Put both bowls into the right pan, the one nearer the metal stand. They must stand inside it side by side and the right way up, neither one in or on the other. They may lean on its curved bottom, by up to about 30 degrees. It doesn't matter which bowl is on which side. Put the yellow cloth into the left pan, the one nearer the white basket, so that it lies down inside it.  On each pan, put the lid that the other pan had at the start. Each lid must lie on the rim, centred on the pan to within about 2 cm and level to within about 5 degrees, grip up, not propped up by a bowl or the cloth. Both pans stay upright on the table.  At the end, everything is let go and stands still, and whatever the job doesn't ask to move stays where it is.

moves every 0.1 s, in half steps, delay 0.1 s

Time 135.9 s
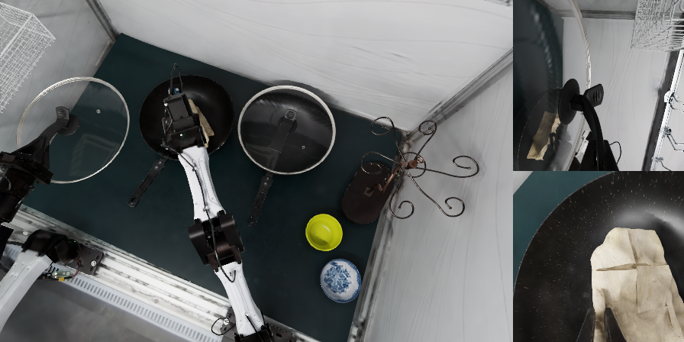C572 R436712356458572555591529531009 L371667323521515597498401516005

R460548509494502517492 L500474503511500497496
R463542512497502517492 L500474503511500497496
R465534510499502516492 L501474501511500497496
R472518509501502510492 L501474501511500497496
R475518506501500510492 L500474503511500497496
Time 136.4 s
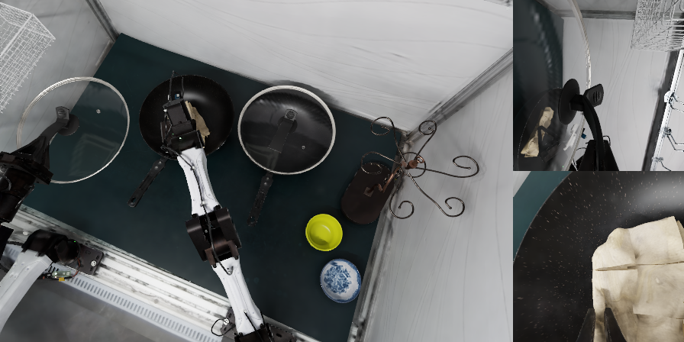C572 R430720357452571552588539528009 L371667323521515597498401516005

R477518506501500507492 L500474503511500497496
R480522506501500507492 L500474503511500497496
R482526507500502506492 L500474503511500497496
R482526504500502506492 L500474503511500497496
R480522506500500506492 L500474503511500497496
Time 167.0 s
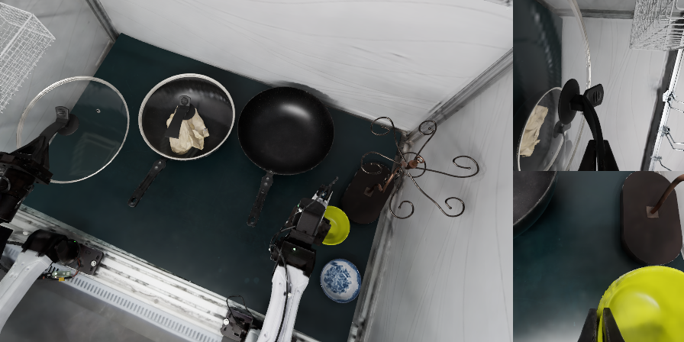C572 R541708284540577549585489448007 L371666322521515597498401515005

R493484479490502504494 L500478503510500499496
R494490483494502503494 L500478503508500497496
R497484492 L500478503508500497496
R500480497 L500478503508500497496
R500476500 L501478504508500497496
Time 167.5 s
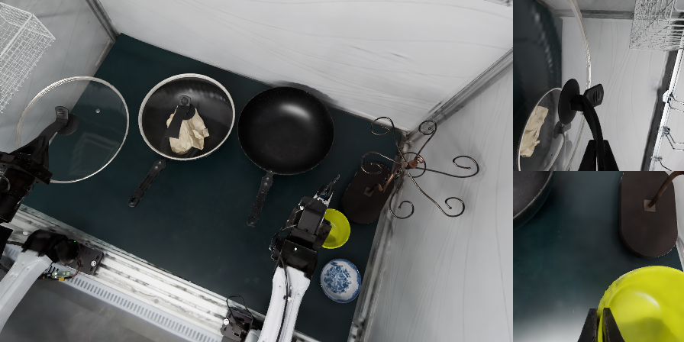C572 R540707282538581544585488449007 L371666322521515597498401515005

R501476501 L503478503508500497496
R501480504 L501478501510500496496
R501488501 L501476501511500497496
L501476501511500497496
L501476501511500497496
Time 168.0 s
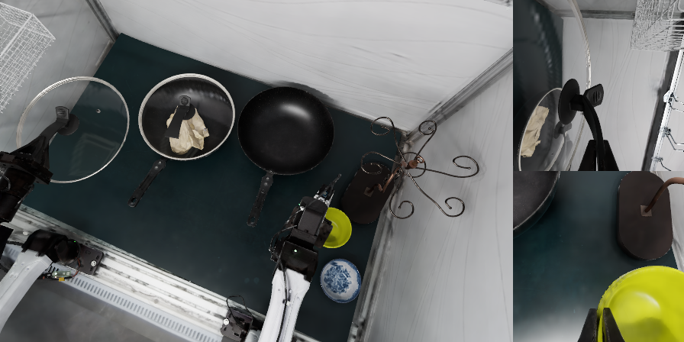C572 R540704282539580545585488449007 L371666323521515597498401516005

L501476501511500497496
L500476503511500497496
L500476503511500497496
R492482526501492499494 L500476503511500497496
R481464551504482499494 L501476501511500497496
R472454574504474499494 L501476501511500497496
R463464581501470501494 L500478503511500497496
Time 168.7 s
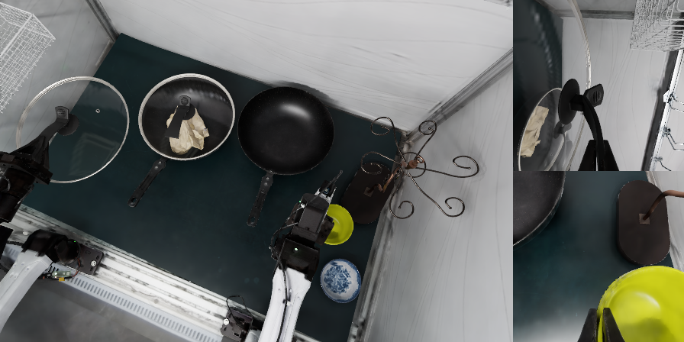C572 R540699286539578549585489449007 L371666323521515597498401516005

R457480578496466501494 L500478503508500497496
R464496554493472501494 L500478503508500497496
R462504558493472501494 L501478504508500497496
R460508567496470501494 L501478504508500497496
R454508584496466501494 L501478504508500497496
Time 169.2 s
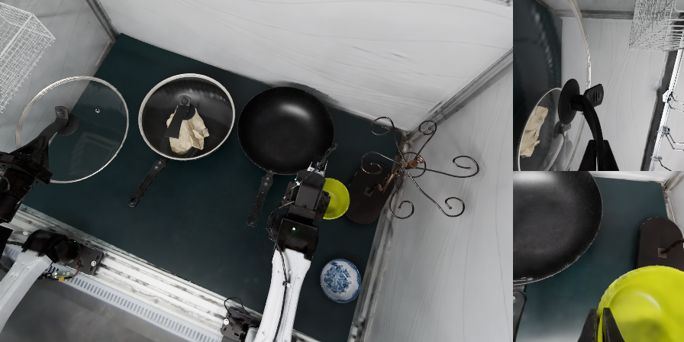C572 R535692299532576556592490462007 L371666322521515597498401515005

R461510568499470501494 L500478503508500497496
R461512571500470500494 L500476503511500497496
R460516575500468500494 L501476501511500497496
R454518592501466499494 L501476501511500497496
R460518578503470500494 L500476503511500497496
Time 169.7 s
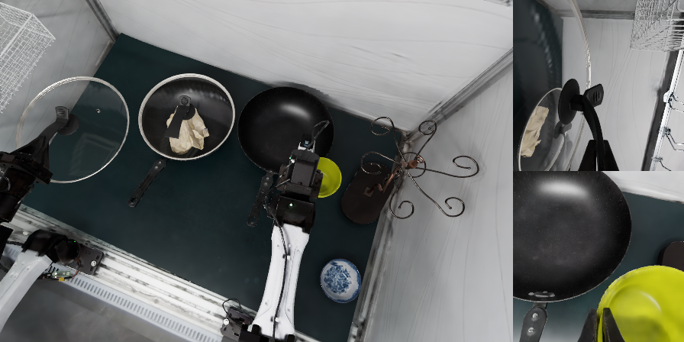C572 R530691313523577560596490476007 L371666323521515597498401516005

R458516577503470500494 L500476503511500497496
R458514582503468500494 L500476503511500497496
R453514597506466500494 L501476501511500497496
R455520577503470500494 L501476501511500497496
R455524574503470500494 L500476503511500497496
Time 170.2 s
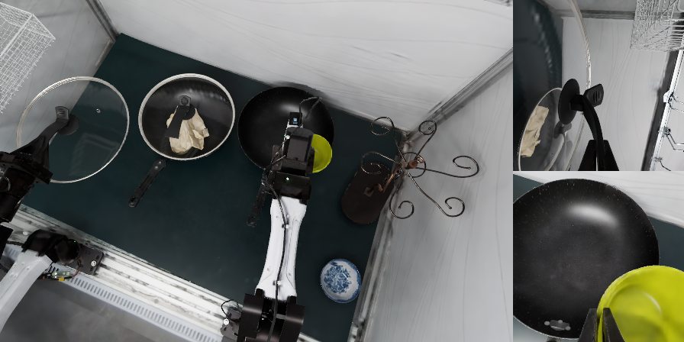C572 R525692328514575565599490490007 L371666323521515597498401516005

R455522580503468500494 L500476503511500497496
R451520592504466499494 L500476503511500497496
R454524573501470499494 L501476501511500497496
R452540565500472500494 L500476503511500497496
R454554567497474500494 L500478503510500499496
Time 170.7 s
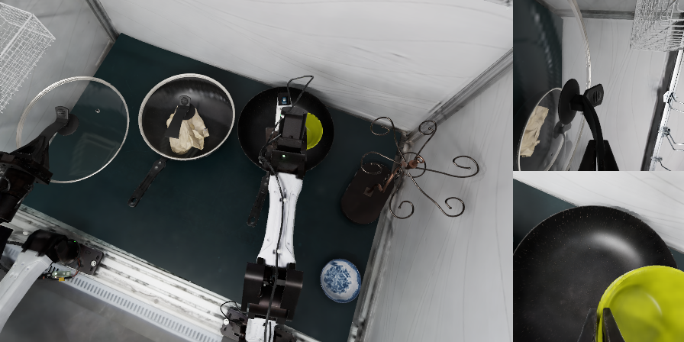C572 R519692343505572569599490503007 L371666323521515597498401516005

R453562577499474501494 L500478503510500499496
R457560561496476501494 L503478503510500499496
R459572550496480501494 L500478503510500499496
R462578547497484500494 L500478503510500499496
R462590553499488501494 L500478503510500499496
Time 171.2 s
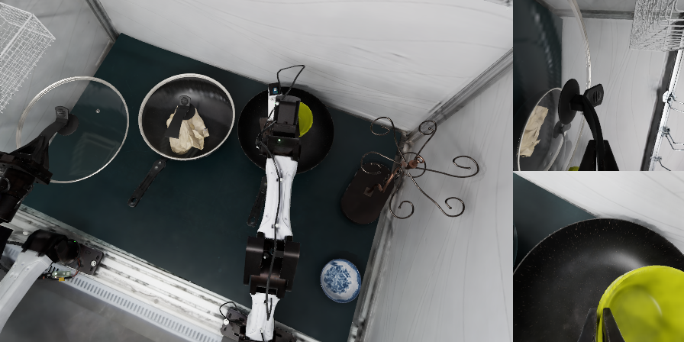C572 R515700354499572569599490512007 L371666322521515597498401515005

R465580547500488500494 L503478503510500499496
R465580547500490500494 L500478503510500499496
R469570546503492500494 L500478503510500499496
R472562548506494500494 L500478503510500499496
R476552536503494500494 L501478504510500499496
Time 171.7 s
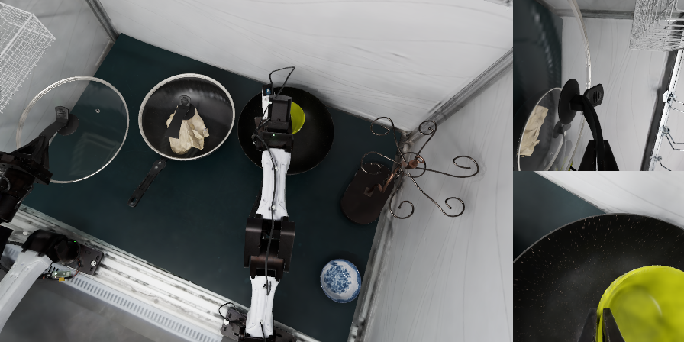C572 R511712361497573568598491515007 L371666322521515597498401515005

R480552528 L500478503510500499496
R480548526 L500478503510500499496
R482550524 L500478503510500499496
R482548519 L501478501510500499496
R482548516 L500478503510500499496
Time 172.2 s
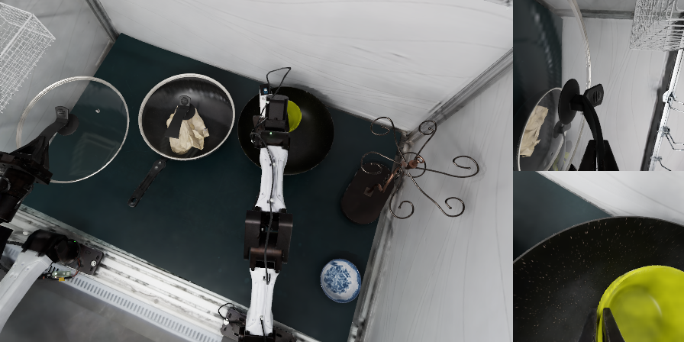C572 R509717365496573568598491516007 L371666323521515597498401516005

R482544516 L500478503510500499496
R483544517 L500478503510500499496
R482544516 L503478503510500499496
R480548514 L500478503510500496496
R482544513 L500478503510500496496
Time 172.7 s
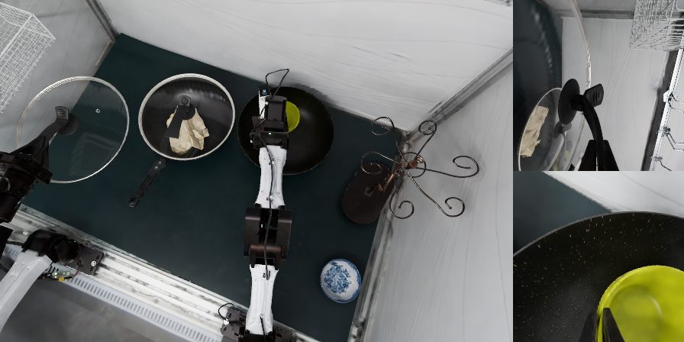C572 R509721366496573568598491516007 L371666323521515597498401516005

R483540511500496500522 L500476503510500496496
R485534510500496500522 L501476501510500496496
R485530510500496500517 L500476503510500496496
R485532507 L500476503510500496496
R484536504 L500476503511500497496
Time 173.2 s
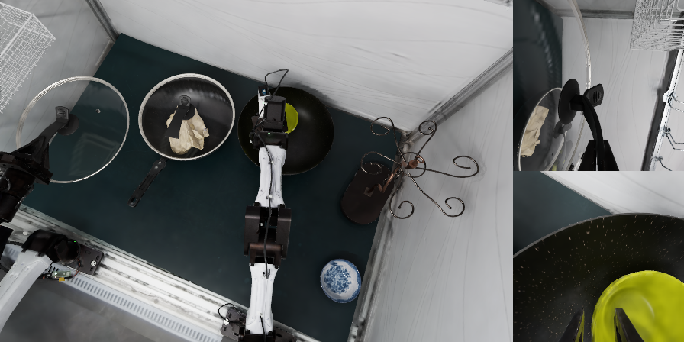C572 R509721367496572569598490516028 L371666323521515597498401516005

R486538500 L500476503511500497496
R490528499 L500476503511500497496
R496514499 L500476503511500497496
L500476503511500497496
L500476503511500497496
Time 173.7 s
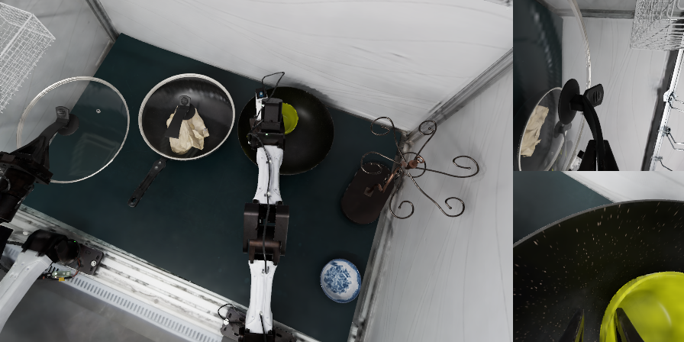C572 R507726368495573568598491517028 L371666323521515597498401516005

L500476503511498497496
L500476503511498497496
L500476503511500497496
L497476503511498497496
L500476503511500497496
L501476501511500497496
R503476486 L501476501511500497496
R504450473 L501476501511500497496
R505424458 L500476503511500497496
R505386452 L500476503511498497496
R515364439508500500500 L500478503510500499496
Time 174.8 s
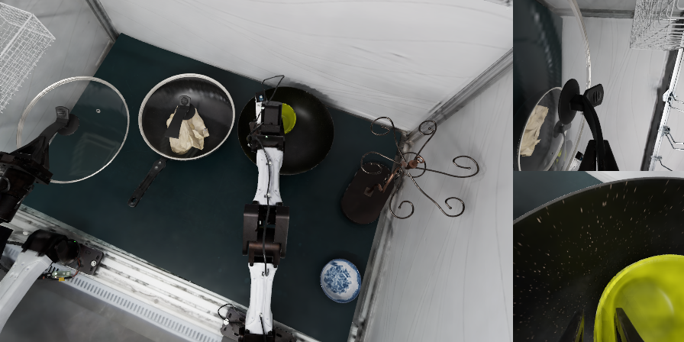C572 R507726364495575566598491518028 L371666322521515597498401516005

R523364425508500500500 L500476503510500499496
R539382403 L500476503511500497496
R550396395501502501500 L503476503511500497496
R549422394499508501517 L501476501511500497496
R539440401497510500517 L500474503511500497496
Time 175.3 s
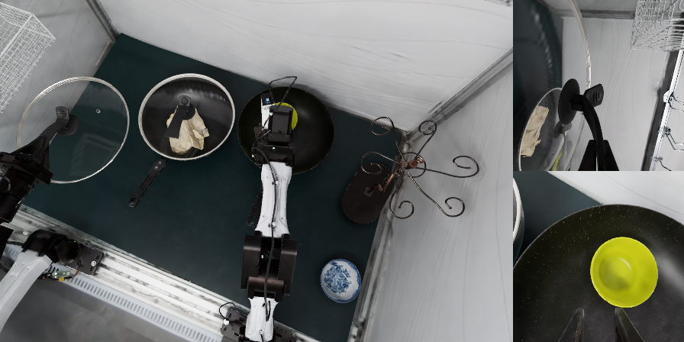C572 R512705349496572569598490516032 L371666323521515597498401516005

R529456405496512501509 L500474503511500497496
R519470432497510500500 L500474503511500497496
R525480429497516500500 L501474501511500497496
R532484422496524499500 L500474503511500497496
R537486408496530499500 L500474503511500497496
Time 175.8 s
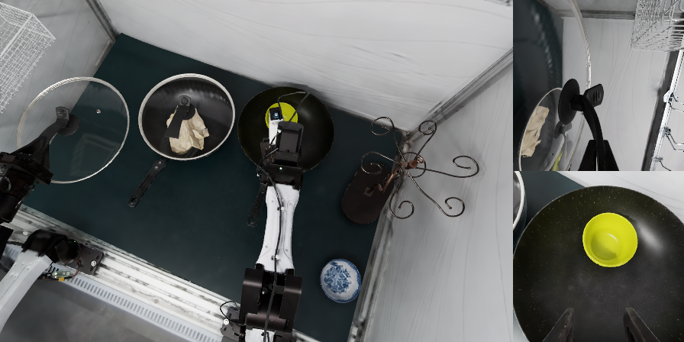C572 R516700334500574567599490511044 L371667323521515597498401516005

R533474435501526499500 L500474503511500497496
R535474433503528500500 L503474503511502497496
R538480428501532499500 L503474503511500497496
R540490408499536499500 L503474503511500497496
R533484432500530500500 L501474501511500497496
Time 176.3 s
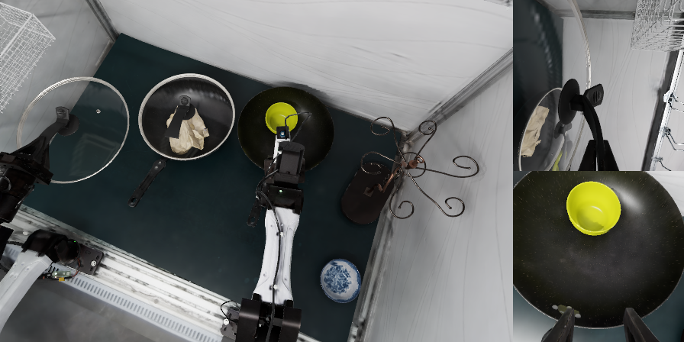C572 R520700322509576564599489499044 L371666323521515597498401516005

R535482430501530499500 L500474503511500497496
R536488423500532500500 L499474504511500497496
R539496403497536500500 L500474503511500497496
R532490428499530499500 L501474501511500497496
R533490426499530499500 L501474501511500497496
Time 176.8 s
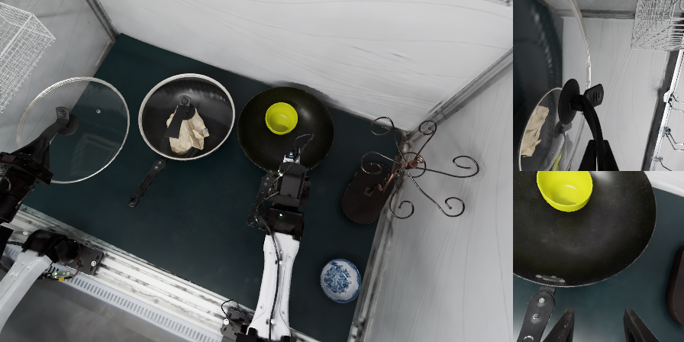C572 R525699306521576561597487482044 L371667322521515597498401516005

R535496419497532500500 L500474503511500497496
R539504398494538500500 L499474504511500497496
R530498421496530499500 L500474503511500497496
R529498422496530499500 L501474501511500497496
R532502416494532500500 L500474503511500497496
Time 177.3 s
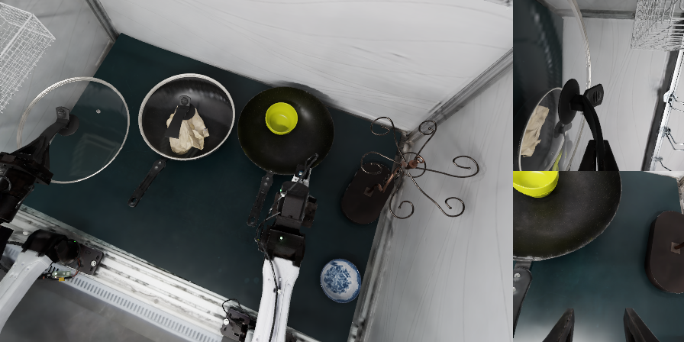C572 R530699294532576556593485467044 L371667322521515597498401516005

R537508396493538499500 L501474501511500497496
R529502416494530500500 L500474503511500497496
R528502418494530500500 L501474501511500497496
R529506413493532499500 L500474503511500497496
R533512395492536500500 L503474503511500497496
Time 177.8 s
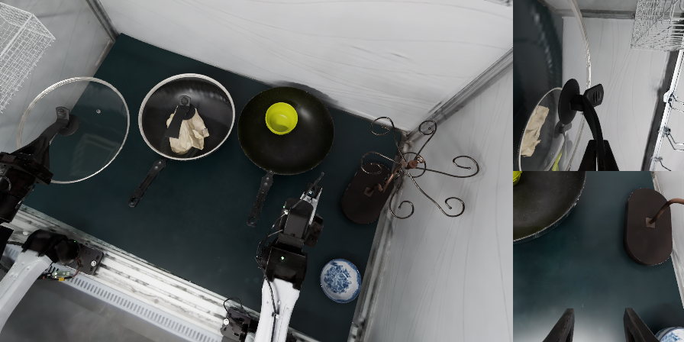C572 R534699281540577550587484454044 L371667322521515597498401516005

R525508415493530499500 L500474503511500497496
R525514415493530499500 L500474503511500497496
R525524412493532499500 L500474503511500497496
R530534395492538500500 L503474503511500497496
R522522421493530499500 L501474501511500497496
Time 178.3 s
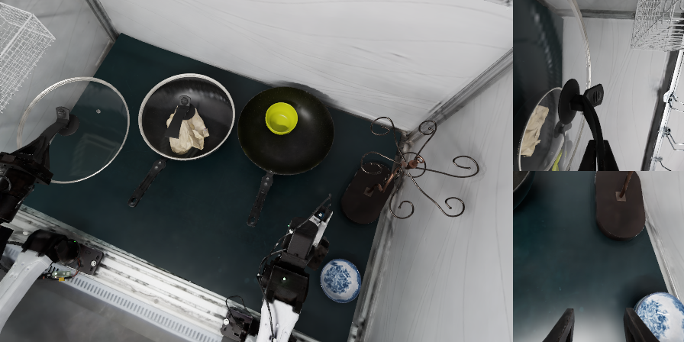C572 R539701267549578540578482440044 L371667322521515597498401516005

R519526432494528497500 L500474503511500497496
R518532439494526497500 L499474504510500499496
R519540435496528499500 L500474503510500499496
R519530443497528497500 L501474501510500499496
R517518457501524496500 L501474501511500497496
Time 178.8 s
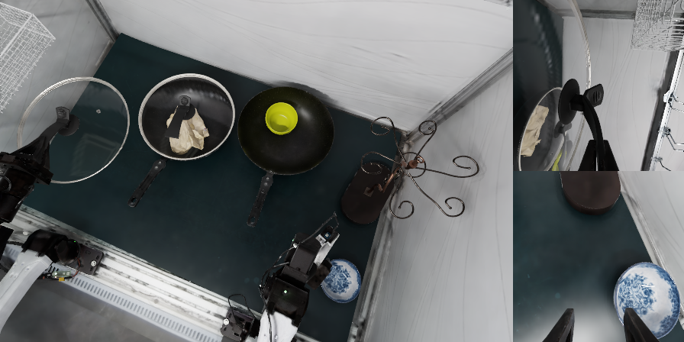C572 R542708255553579529569479431044 L371667323521515597498401516005

R514514466501520496500 L500474503511500497496
R514512469501518496500 L499474504511500497496
R512512470501516496500 L500474503511500497496
R512510473501516496500 L501474501511500497496
R511510474501514496500 L500474503511500497496
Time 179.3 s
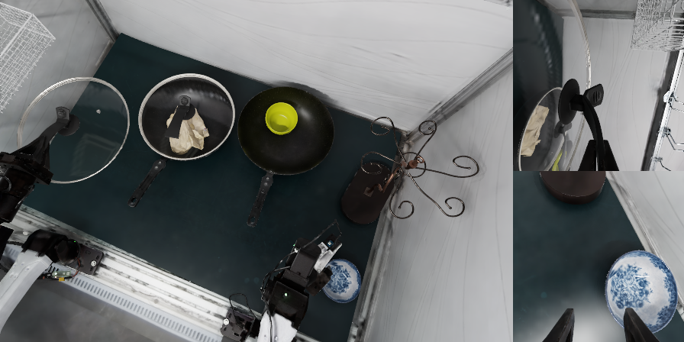C572 R543712251556579524564478426044 L371667323521515597498401516005

R511510474500514497500 L501474501511500497496
R511508474500514497500 L501474501511500497496
R508504477500512497500 L501474501511500497496
R507500482501510496500 L500474503511500497496
R506500483500510497500 L500474503511500497496
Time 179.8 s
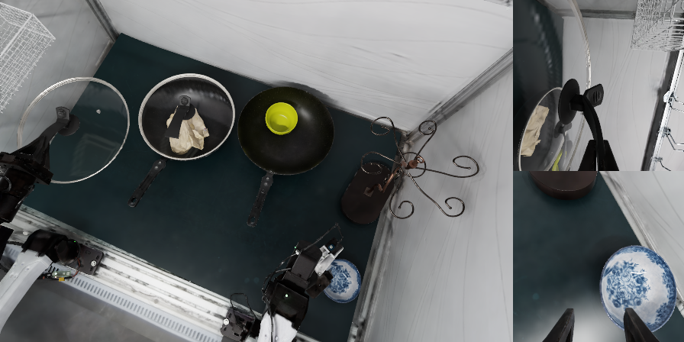C572 R544714249557579522561477424044 L371667323521515597498401516005

R504500484500508497500 L500474503511500497496
R504500484500508497500 L501474501511500497496
R503500486500506497500 L501474501511500497496
R503500489 L500474503511500497496
R501500493 L500474503511500497496
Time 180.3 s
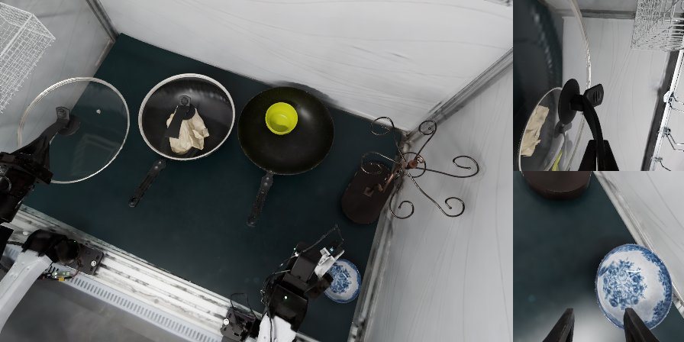C572 R545714248559578521558477422044 L371667323521515597498401516005

R500502497 L500474503511500497496
L501474501511500497496
L500474503511500497496
R499502499 L500474503511500497496
L500474503511500497496
L501474501511500497496
L501474501510500499496
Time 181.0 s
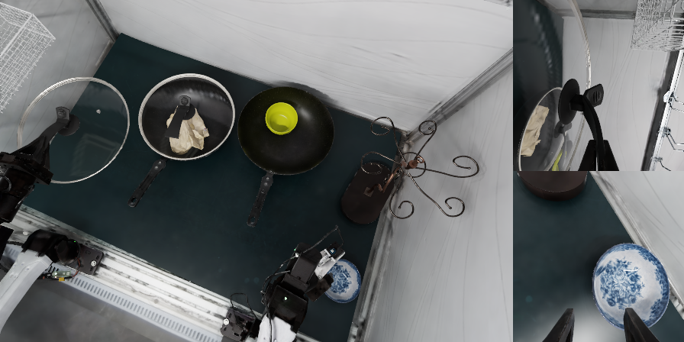C572 R545714247560578520557477422044 L371667323521515597498401516005

L500474503511500497496
R518520510 L500474503511500497496
R536536518 L500474503511500497496
R545550525501498501500 L501474501511500497496
R544546535506494500500 L500474503510500499496
R536532541511492497500 L500474503511500497496
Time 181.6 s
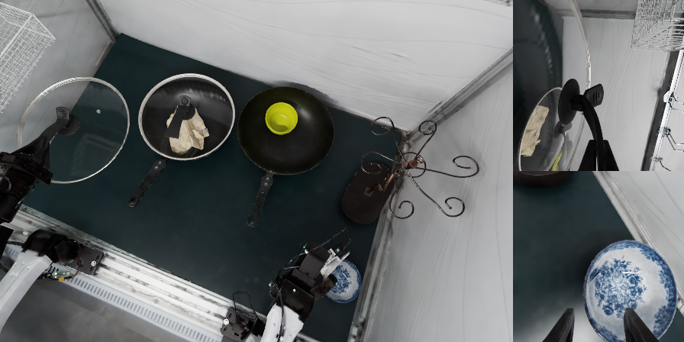C572 R549720246558580514555474421044 L371667323521515597498401516005

R527522541513492496500 L500474503511500497496
R517522534511492494500 L501474501511500497496
R513524527510492496500 L500474503511500497496
R507516521508494497486 L500474503511500497496
R506504520508494497486 L500474503511500497496
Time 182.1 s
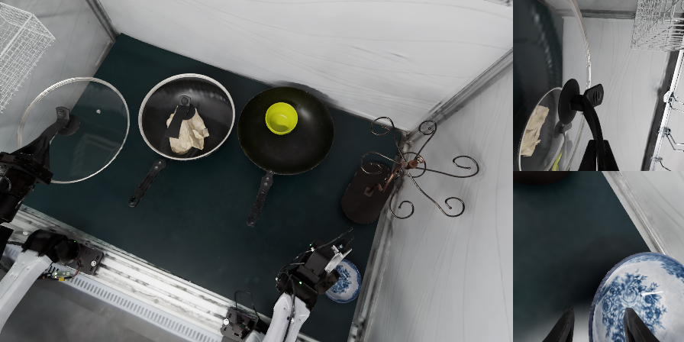C572 R553729249558580516556475421041 L371667323521515597498401516005

R506494520508494497462 L500474503510500499496
R504494516506496497469 L500474503510500499496
R502496513504496499489 L500474503511500497496
R501498510504496499494 L500474503511500497496
R501498510504496499494 L500474503511500497496
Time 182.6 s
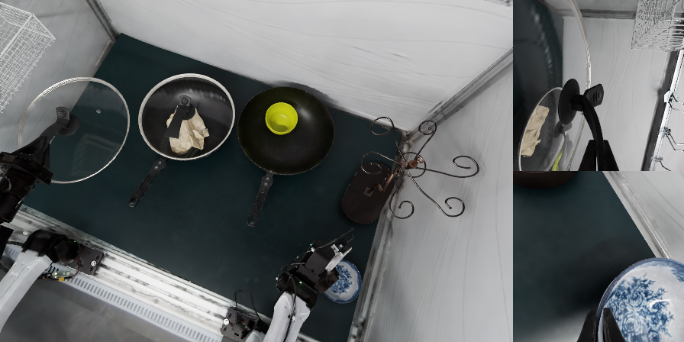C572 R553729250558579518557477421008 L371667323521515597498401516005

R501498510504496499494 L500474503511500497496
R501470510 L500474503511500497496
R501442510 L500474503511500497496
R501402510 L500474503511500497496
R509366514504498496493 L501474501511500497496
R509374511 L501474501511500497496
R501402499 L501474501511500497496
R494452489493500501493 L501474501511500497496
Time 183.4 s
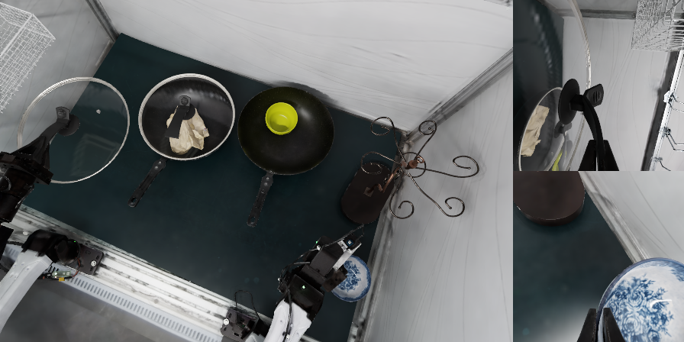C572 R555711253559577523557479420008 L371667323521515597498401516005

R493476487492500503493 L501474501510500499496
R499482493 L501474501511500497496
R504476501 L500474503511500497496
R507470507504500493493 L500476503510500499496
R510468510507500493493 L500476503510500499496
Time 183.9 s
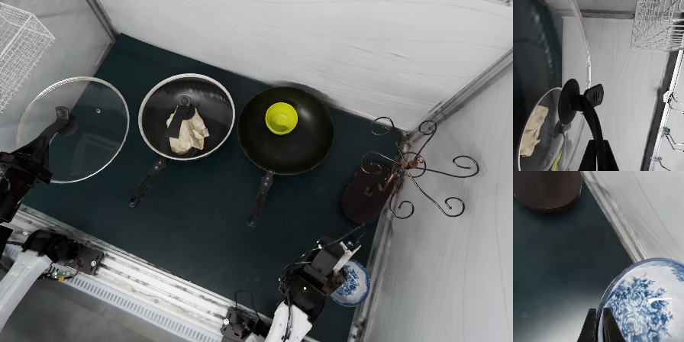C572 R553710250556581518558477422008 L371666323521515597497401516005

R510472510506500494493 L501476501510500499496
R507480507503500494493 L500478503510500499496
R504490501 L500478503510500499496
L500480503510500499496
L503480503510500499496
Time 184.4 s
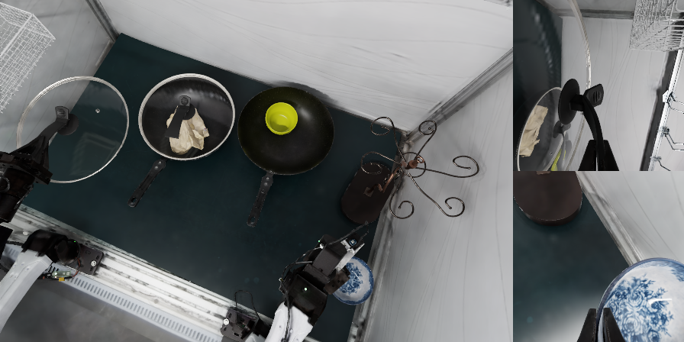C572 R554706252558579520557478421008 L371666323521515597497401516005

L501480501510500499496
L500480503510500499496
L499478504510500499496
L500480503510500499496
L501480501510500499496
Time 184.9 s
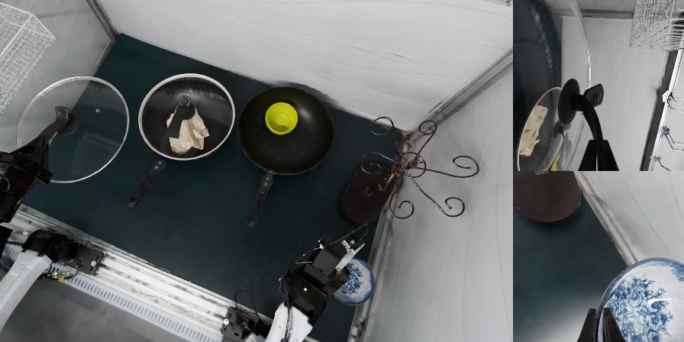C572 R554706252559579520557477421008 L371666323521515597497401516005

R485494524500494500493 L501478501510500499496
R471484550499490499493 L500478503510500499496
R475484548499490499493 L500478503510500499496
R475482557499492499493 L500478503510500499496
R472486554497496500493 L500478503510500499496
R464484565496494499493 L500478503510500499496
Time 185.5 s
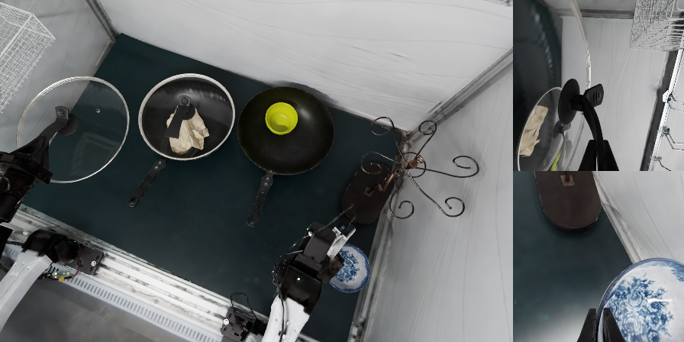C572 R550703260558578524563475427008 L371666323521515597498401516005

R469488554 L500478503510500499496
R475490551499498499494 L501478501510500499496
R475492554496496499494 L501478501510500499496
R469490568494494497494 L500478503508500497496
R474494555496494499494 L500478503510500496496
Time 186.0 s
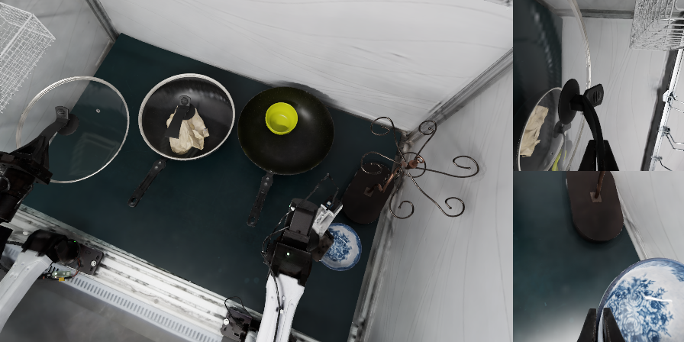C572 R543699273558577527568473432008 L371666323521515597498401515005

R478496554496496499493 L500478503510500496496
R481500557494496497494 L501478501510500496496
R475500574494492497494 L501478501510500496496
R478502560496494499494 L501478501510500496496
R481504560496494499494 L500478503510500496496
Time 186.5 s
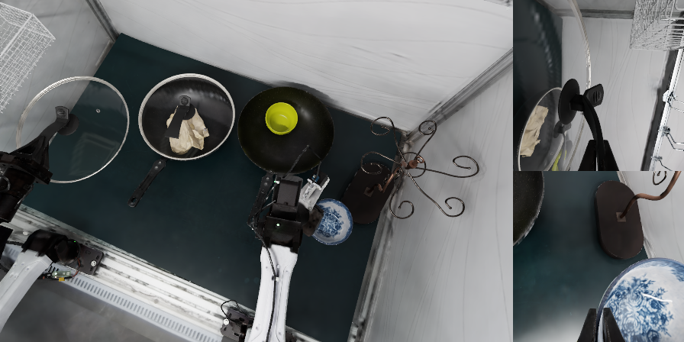C572 R538697287557577531573470439008 L371666323521515597498401516005

R484504562494494497494 L500478503510500496496
R478506579494490497494 L500478503510500496496
R481510560494492497494 L501478501511500497496
R481510560491490497494 L501478501510500499496
R481508562491488497494 L500478503510500499496
